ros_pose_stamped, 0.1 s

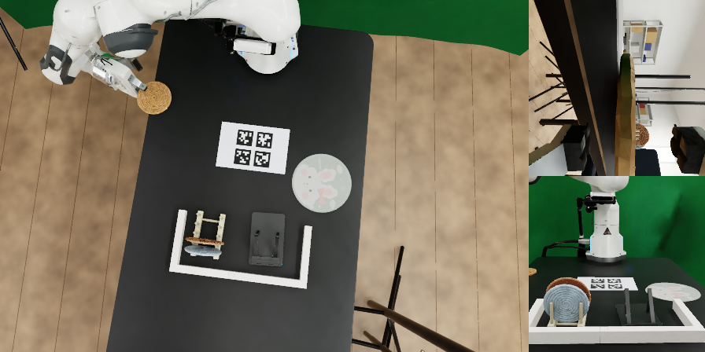R 124 -371 6, 44 90 -2, 1 2 100, 49. Camera 582 24 1242, -17 -1 -99, -5 100 0
pose: {position: {x: 0.1237, y: -0.3710, z: 0.0060}, orientation: {x: 0.163, y: 0.695, z: 0.682, w: 0.159}}
gripper: {position: 0.0495}

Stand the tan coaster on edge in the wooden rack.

pose: {position: {x: 0.1238, y: -0.3708, z: 0.0062}, orientation: {x: 0.164, y: 0.695, z: 0.683, w: 0.158}}
gripper: {position: 0.0087}
